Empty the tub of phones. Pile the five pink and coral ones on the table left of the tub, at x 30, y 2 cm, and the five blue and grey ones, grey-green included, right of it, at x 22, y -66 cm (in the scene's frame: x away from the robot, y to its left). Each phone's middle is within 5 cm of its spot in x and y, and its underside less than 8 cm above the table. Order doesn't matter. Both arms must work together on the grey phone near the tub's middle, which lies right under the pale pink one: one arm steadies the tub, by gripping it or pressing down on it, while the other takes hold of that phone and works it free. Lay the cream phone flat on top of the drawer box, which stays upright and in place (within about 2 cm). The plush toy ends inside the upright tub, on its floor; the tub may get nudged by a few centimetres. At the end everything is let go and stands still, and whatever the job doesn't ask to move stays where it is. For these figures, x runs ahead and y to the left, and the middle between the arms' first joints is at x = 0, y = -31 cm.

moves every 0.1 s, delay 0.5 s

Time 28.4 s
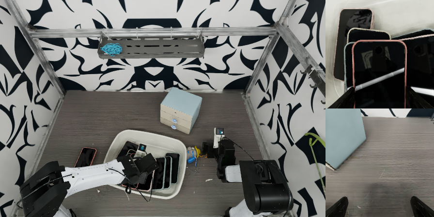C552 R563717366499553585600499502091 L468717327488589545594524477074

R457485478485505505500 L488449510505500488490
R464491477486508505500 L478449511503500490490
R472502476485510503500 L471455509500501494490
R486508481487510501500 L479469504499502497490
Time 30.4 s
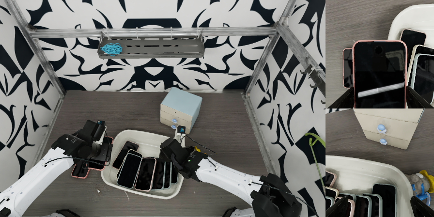C552 R509698346491572569598517495091 L431693339498592540599508488074

R481502488495506500500 L488511516507507495490
R480503487495506499500 L488516518507507495490
R470502485494506500500 L483524518506506495490
R477503488495505499500 L487517516506505496490
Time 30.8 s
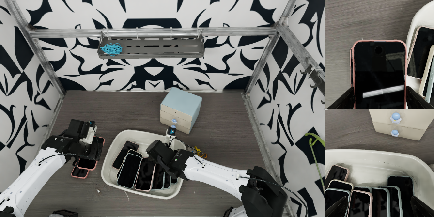C552 R498698342490575565598520492091 L421698340500593537599505488074

R479504488495506499500 L492513516507506496490
R478505486494506499500 L493511517508506496490
R469505484493505500500 L489516517507505496490
R479506486494504499500 L493512513506505496490
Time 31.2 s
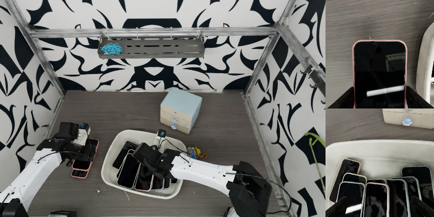C552 R489698339489578562597523488091 L414705342502593537599503488074

R482509486494504498500 L498508512507505497490
R484511486494504498500 L503504512508506497490
R479511486494503498500 L503504512508505497490
R486511488495502498500 L503503510507504497490
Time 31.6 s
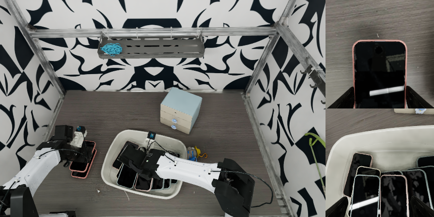C552 R476698335487580558595526484091 L408714344503593535599501489074

R494513491495502497500 L504504505505504497490
R499516493496502497500 L505504502503504497490
R498516494497502497500 L506505500502503496490
R498516494497502497500 L506505499501503496490
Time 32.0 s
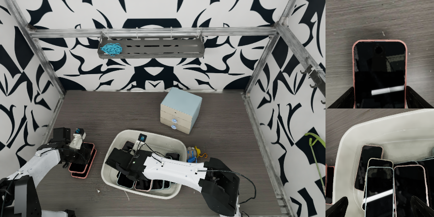C552 R467699332486582555594528481091 L406719345504593536599500487074

R498512495498501497500 L506502501502503496490
R499510497 L505498503504503497490
R500509498 L505497504504503497490
R500511498 L505496504504503497490
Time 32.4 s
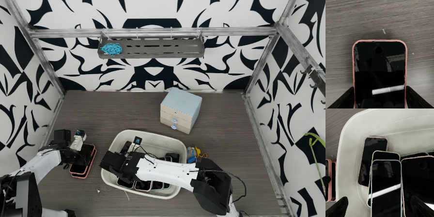C552 R464702330487584552594528479091 L406722344505594534599500487074

R500514498 L505496504504503497490
R502515497 L505496504504503497490
R503514497499501497500 L505496504504503497490
R505513496499501497500 L505496504504503497490
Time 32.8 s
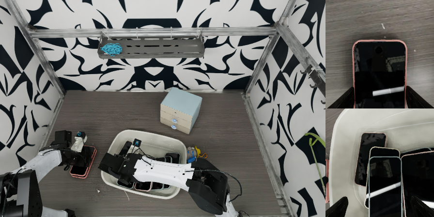C552 R464705330487585551594527478091 L406723343505594533599499487074

R505511496499500496500 L505496504504503497490
R505511496499500496500 L505496503504503497490
R505510496499500496500 L504496503503502498490
R505510496499500496500 L502495503503501499490
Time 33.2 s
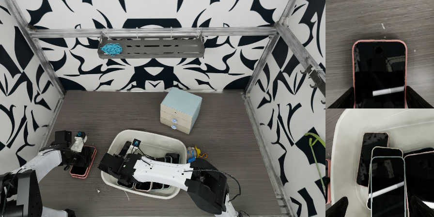C552 R463706330486585552593529478091 L406723343505594533599499487074

R505510496499500496500 L501495502
R505510496499500496500 L501495502
R505510497500500496500 L501495502
R505508498500500496500 L501495502
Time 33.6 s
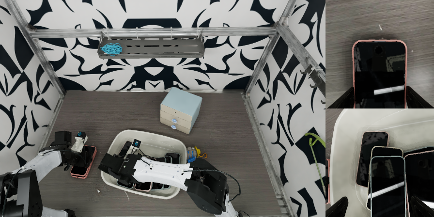C552 R463706330486585552593529477091 L407724343508594534599497485074

R504504499 L501495502
R503500501 L500495502
R503500501 L500495502
R503500501 L500497502
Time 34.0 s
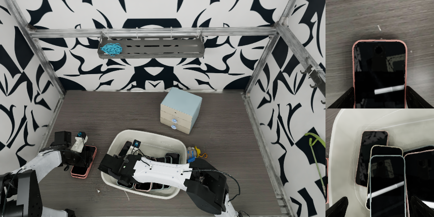C552 R463707329487585551593528478091 L407724343508594534599497485074

R503500501 L500498502
R503500501 L500498502
R503500501 L500498502
R503499501 L500498501
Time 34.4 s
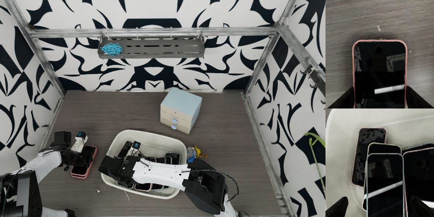C552 R463709329488585551594527478091 L407723344508593535599497484074

R503499501 L500498501
R502499501 L500498501
R502498501 L500498501
R502498501 L500498501
R502498501 L500498501
R501498501
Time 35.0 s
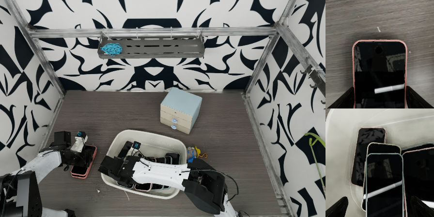C552 R463709329488586550594526478091 L407723344508593535599497484074

R501498501
R501498501
R498502500
R495506500500500501500
R495506499
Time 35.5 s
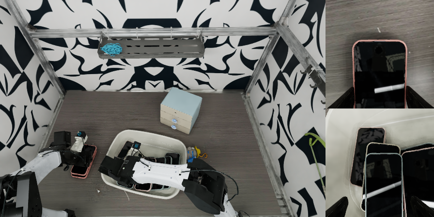C552 R464709329489586550594526478091 L407723344508593536599497484074

R494506500
R494506500
R494507500
R496509500499500501500
R497509500499500500500
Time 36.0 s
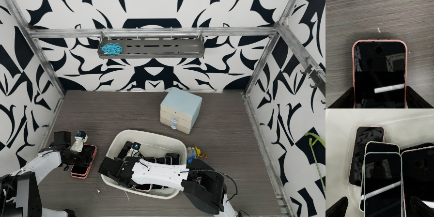C552 R464711328490586550594524478091 L407723344508593536599497484074

R498509500
R497506501
R497503501
R497502501
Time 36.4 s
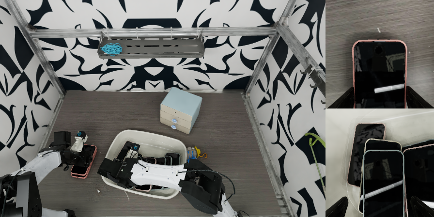C552 R463712328490586550594524478091 L407723344508593536599497484074

R497501501
R498501500
R498501500
R498501500
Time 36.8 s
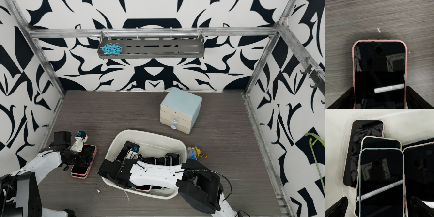C552 R463714328491586550595523478091 L407723344508593536599497484074

R498501501
R498501501
R498501500
R498501500
R498501500
R498501501
R498501501
R498501500
R498501500
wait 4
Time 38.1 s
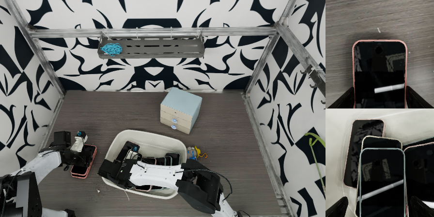C552 R463715328490586550595524478091 L407723344508593536599497484074

R499504500499500499500
R500507500
R500506500
R500505500499500498500
R500506500
R500505500
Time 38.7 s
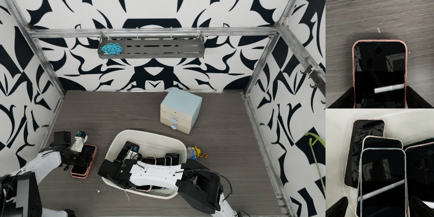C552 R462715328490586550594524478091 L407723344508593536599497484074

R500505500499500498500
R500505500
R500505500
R500505500
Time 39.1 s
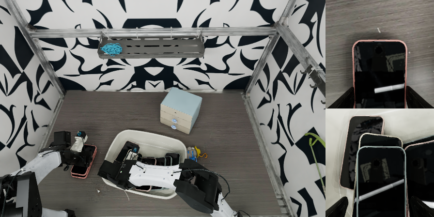C552 R463718328492587549595522478091 L407723344508593536599497484074

R500505500
R500505500
R500505500
R500505500
R500504500
R500505500
R500505500
R500505500499500499460 L500500500500500500517
R500504500499500499460 L500500501500500500517
R500502500499500499460 L500500500500500500516
R500501500499500499460 L500502498
R500501500499500499460 L500504496
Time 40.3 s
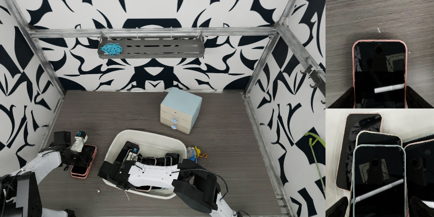C552 R463718328493587549595521478091 L407723344508593536599497484074

L500505495
R501495501500500501490 L500505495
R502488502500500503490 L500505495497500500500
R507475503501500505490 L500501496499500500500
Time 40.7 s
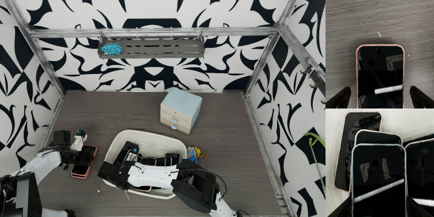C552 R463719328493587549595520477074 L407721345508592538599498484090

R512461503501499506490 L500497497500500500500
R512460502501499506490 L500497497
R521452503502499504490 L502493496500500500500
R528449504503499503490 L505491495501500500500
R536446504503499501490 L507487494501500500500
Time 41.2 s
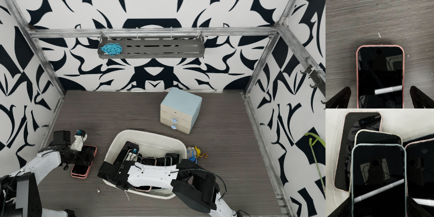C552 R463719328493587549595520477074 L407721345509592539599497484090

R527454504503499501490 L506493492
R529458504503498501490 L510494490497499499500
R535464502503498499490 L513493488496499498500
R545463501502498498490 L517488487496499498500
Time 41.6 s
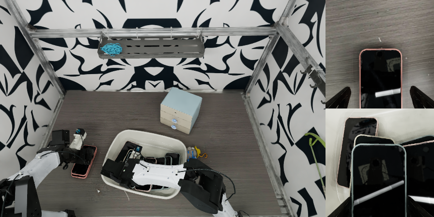C552 R468713327491588547595522477074 L407717347508590543599499484090

R535464503503498499490 L511491488496498498500
R535466503503497500490 L514493486495498498500
R538473502503497500490 L517495483493498497500
R548477501502497498490 L523492481493498497500
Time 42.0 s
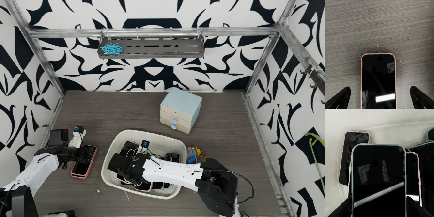C552 R476706327493588546595520477074 L410712347509588547598499483090

R537477502503498499490 L515495484493497498500
R534477502503497500490 L515496484493497498500
R536481501503497500490 L517498483492496498500
R545484500503497499490 L524496481492497498500
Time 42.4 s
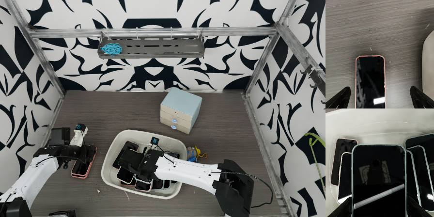C552 R487701327495589545596517477074 L415706346513586549598496481090

R536482502504497500490 L516498484493497499500
R535482502504497500490 L515501484493496499500
R536484502503496500490 L517503483493496499500
R545486501502496499490 L524502482493497499500
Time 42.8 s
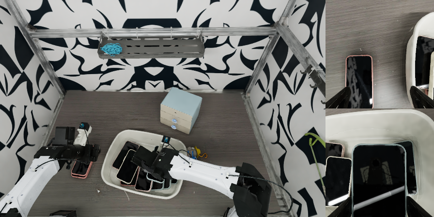C552 R499700327498590544597513478074 L423701344517586549598492480090

R535485502503497499490 L516502486494496499500
R533485500503496499490 L515504488495495499500
R535487500503495498490 L516506487495495500500
R544489499502496498490 L523506484495496500500
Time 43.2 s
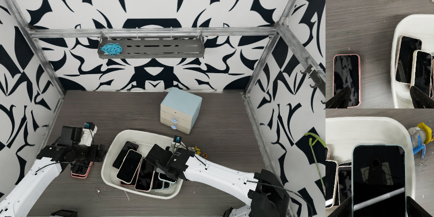C552 R511699327501590543597510478074 L430697341520586547597488480090

R536487500503496499490 L516506487495496500500
R534488500504495499490 L514507489495495500500
R535489500504494498490 L517507489496495500500
R542490500504495498490 L524507488496496500500
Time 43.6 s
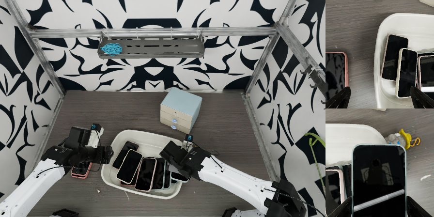C552 R523698327502591542597507478074 L439695338524585546596484479090

R530488502504495499490 L516507491497496501500
R529491501504494498490 L514507495497494501500
R532496502504493497490 L517508495497494501500
R541499502504494497490 L525508493497495500500
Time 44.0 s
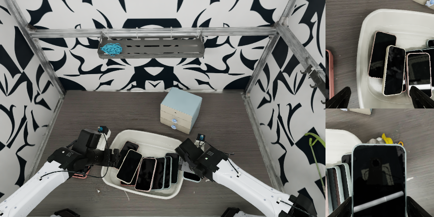C552 R535697327505591541597505478074 L447695334528585544596480478090

R529494504506494498490 L517508495498496501500
R523498506507492498490 L516509496499495501500
R522504508508491498490 L518510496499495500500
R531511509508493498490 L526511494499496500500
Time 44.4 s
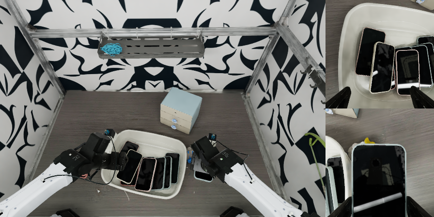C552 R547698327507591540598502478074 L455695331531585542595477478090

R523504510509494498490 L518510497499495501500
R518504514510492498490 L516511499499495501500
R517508517511492497490 L517513499500495500500
R524516517511493496490 L522516496500496500500
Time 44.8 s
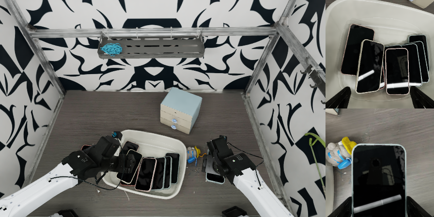C552 R558701325510592538598498479074 L464695327534585541594474478090

R518508516511494496490 L516515497500496501500
R516507518512493496490 L514519498500495501500
R515506520512493496490 L512521499500495501500
R517509518511494496490 L512524497499496502500
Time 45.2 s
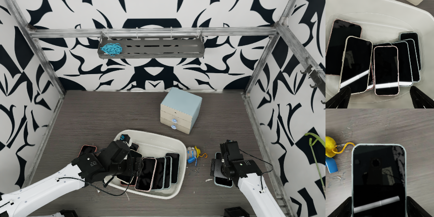C552 R567709324511592536598496480074 L471697325536584540593470479090

R513508517510495496490 L508529497499496503500
R508503519511495497490 L503531498499496504500
R505499520512495497490 L500531498499496504500
R504497517511496498490 L497527499500497505500
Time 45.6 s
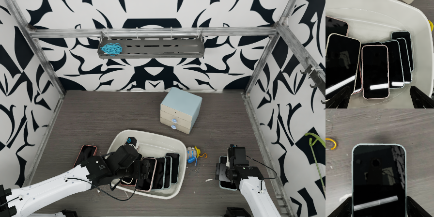C552 R574717324513592537598493481074 L479698323540583540592466478090

R502495514509497498490 L495523500500497505500
R501495512508498499490 L493521500500497505500
R501495511507498499490 L491522500500497506500
R501497509506498499490 L490523499499497507500
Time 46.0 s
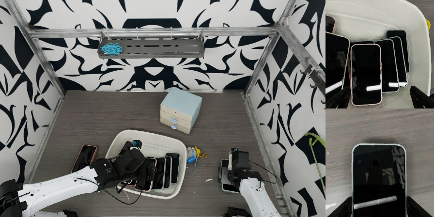C552 R577724324514592536598492483074 L484703322541582539591464479090

R501497508506498499490 L490524499499498507500
R501496509506498499490 L490523498499498507500
R501496509506498499490 L490521498499498507500
R501496509506498499490 L490520498499498507500
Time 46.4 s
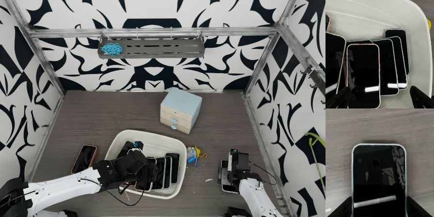C552 R577726323514592536598491484074 L485704322543581540590463480090

R501495509507498499490 L490519498499498507500
R501495509507498499490 L490519498499498507500
R501495509507498499490 L490519498499498507500
R501495509506498499490 L489519498499498507500
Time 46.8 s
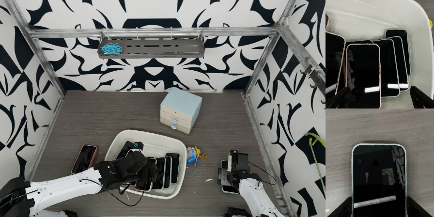C552 R577727323514593535598491484074 L485705323542581540591463480090

R501495509506498499490 L489519498499498507500
R501495509506498499490 L490517498499498506500
R501495509506498499490 L492513498499498505500
R501495509506498499490 L493513498499498505500
R501495509506498499490 L493512498499498505500
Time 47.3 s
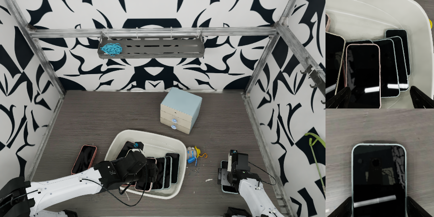C552 R577727323514592535598491484074 L485706323542581540591463480090

R501495509506498499490 L493512498499498505500
R501495509506498499490 L492512499500498505500
R501495509506498499490 L492512499500499505500
R501494509507498499490 L492512499499499505500
R501494509507498499490 L493512498499499505500
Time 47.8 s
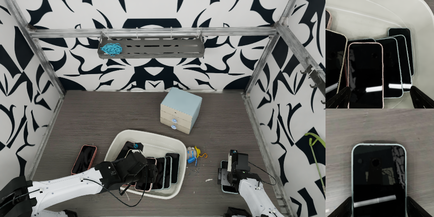C552 R577727323514592535598491484074 L484707322541582540591464480090

R501495509506498499490 L493512498499499505500
R501495509506498499490 L493512498499499505500
R501495509506498499490 L492512498499499505500
R501495509506498499490 L492512498499499505500
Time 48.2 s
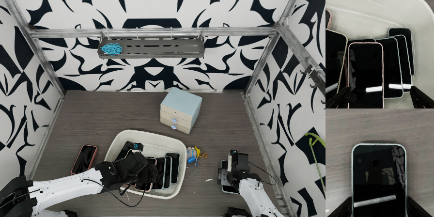C552 R577727323514592536598491484074 L484707322540582540591464481090

R501495509506498499490 L493510498499499504500
R501495509506498499490 L493509499500499504500
R501494509506498499490 L494509499500499504500
R501494509506498499490 L494509499499499504500
R501494509506498499490 L494509498499499503500
R501495509506498499490 L494508498499499503500
R501495509506498499490 L494508498499499503500
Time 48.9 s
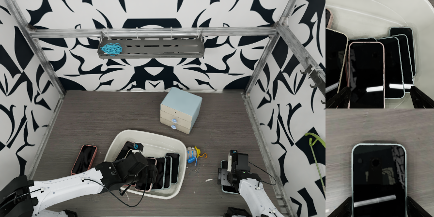C552 R577727323514592536598491484074 L484708322540582540592465481090

R501495509506498499490 L495507499500499503500
R501494509506498499490 L495507499500499503500
R501494509506498499490 L494511498499499504500
R501495509506498499490 L494515498498499505500
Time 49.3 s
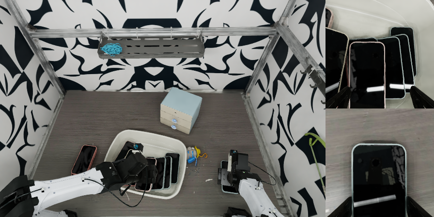C552 R577727323514592536598491484074 L484708322539583540592466481090

R501495509506498499490 L494518497497499506500
R501495509506498499490 L494520497497500507500
R501494509506498499490 L494519496497500506500
R501494509506498499490 L493518496497500506500
R501494509506498499490 L493518496497500506500
R501495509506498499490 L493519496497500506500
R501495509506498499490 L493516496498500506500
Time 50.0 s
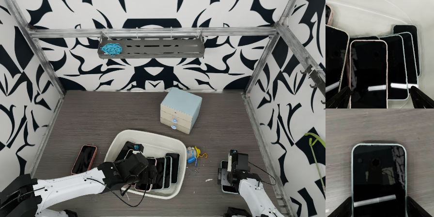C552 R577727323514592535598491484074 L484710322537584539593468481090

R501495509506498499490 L493515496498500505500
R501494509506498499490 L493515497498500505500
R501494509506498499490 L493515497498499505500
R501494509506498499490 L493516497498499506500
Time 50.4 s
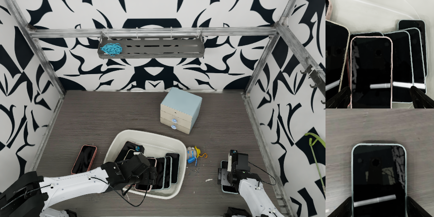C552 R577727323514592535598491484074 L483714322534587537594471482090

R501495509506498499490 L492516497498499506500
R501495509506498499490 L493515497498500506500
R501495509506498499490 L493512497498500505500
R501494509506498499490 L494509498499499504500
